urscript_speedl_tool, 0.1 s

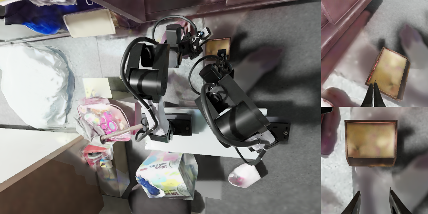R 46 815 -51, -2 93 37, 100 -1 7, 41. L -27 811 65, 69 67 27, 48 -14 -86, 0. Camera 958, -26 92 -29, 96 28 0

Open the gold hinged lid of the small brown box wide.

speedl(in_tool([-0.067, -0.020, 0.191, -0.05, -0.08, -0.02]), a=5) # right
rq_move(143) # right
speedl(in_tool([-0.079, 0.015, 0.104, -0.09, -0.02, -0.24]), a=5) # left
rq_move(255) # left
